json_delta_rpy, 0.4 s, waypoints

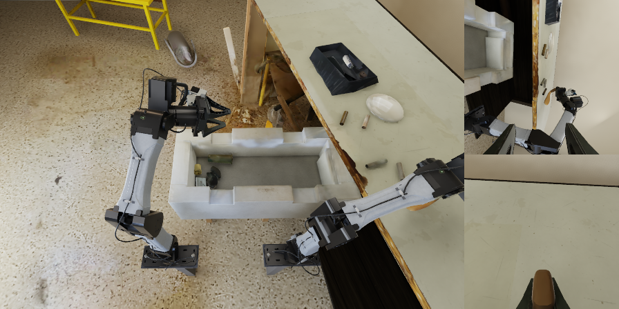R 122 -660 592, 18 -87 -46, -97 -24 6, 14. L 309 15 633, 19 -94 -29, 11 -28 96, 52. Camera -149 -1 1181, 52 -1 -86, -1 -100 0

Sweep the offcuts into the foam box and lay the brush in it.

{"right": {"position": {"x": 9.7, "y": 9.8, "z": -26.7}, "rotation": {"roll": -0.2, "pitch": 0.6, "yaw": -0.3}, "grip": 0.00}, "left": {"position": {"x": -0.1, "y": 0.0, "z": 0.1}, "grip": 0.57}}
